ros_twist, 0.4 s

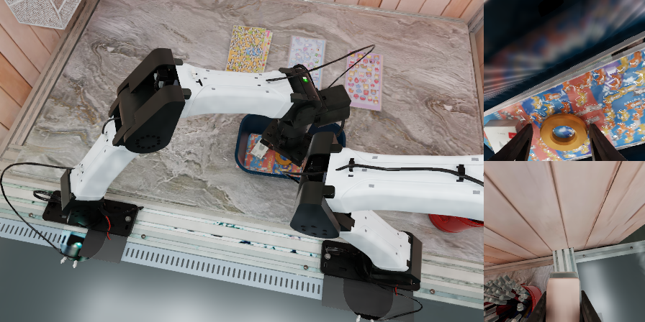R -13 -500 294, -5 -71 -71, -98 16 -9, 30. L 216 -99 26, 8 -2 -100, -42 -91 -1, 57. Camera -145 -60 725, 42 8 -91, 18 -98 0

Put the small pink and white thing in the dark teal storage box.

right_twist: {linear: {x: 0.066, y: 0.009, z: 0.024}, angular: {x: -0.07, y: 0.05, z: 0.40}}
right_gripper: {position: 0.025}
left_twist: {linear: {x: 0.004, y: -0.004, z: 0.120}, angular: {x: -0.02, y: -0.01, z: 0.00}}
left_gripper: {position: 0.058}
